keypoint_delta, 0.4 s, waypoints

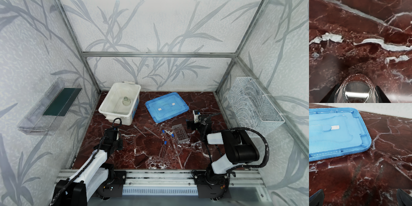R 295 820 523, -15 48 86, 98 -5 20, 95. L -257 858 352, -3 86 50, 100 1 4, 46. Camera 884, 0 77 64, 100 0 0

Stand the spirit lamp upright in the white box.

R500500500 L497426500495500499507500499
